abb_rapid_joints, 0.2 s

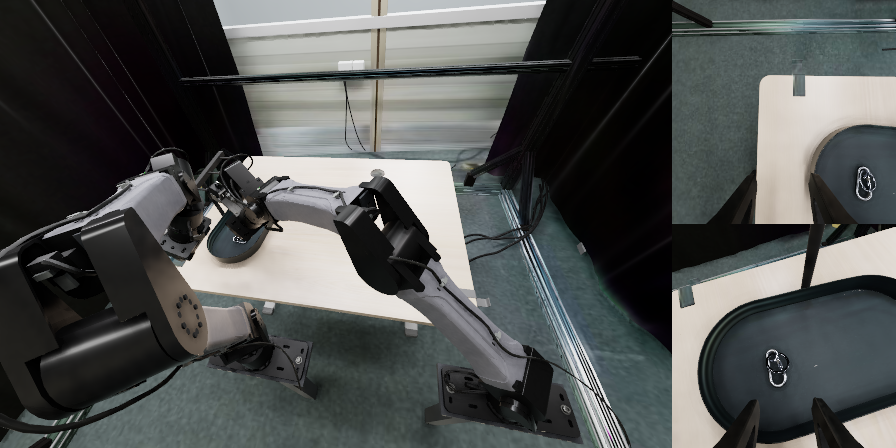R joints 64 144 127 -27 -4 -4, 280 366 82, 25 66 -71, 93 -36 0, 40. L joints 35 68 48 -48 -26 -50, 162 443 128, 1 56 -83, 100 0 1, 41. Camera -87 -1 556, 63 19 -75, 18 -98 -9
T_ROB_R: MoveAbsJ [64.0,144.3,126.7,-27.1,-3.7,-4.4], vmax, fine, tool0;
T_ROB_R: g_MoveTo 40.3;
T_ROB_L: MoveAbsJ [35.1,67.5,47.5,-47.6,-26.5,-49.5], vmax, fine, tool0;
T_ROB_L: g_MoveTo 41.1;

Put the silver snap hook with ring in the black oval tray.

T_ROB_R: MoveAbsJ [64.1,140.9,125.9,-26.5,-4.1,-5.2], vmax, fine, tool0;
T_ROB_R: g_MoveTo 40.6;
T_ROB_L: g_MoveTo 42.0;
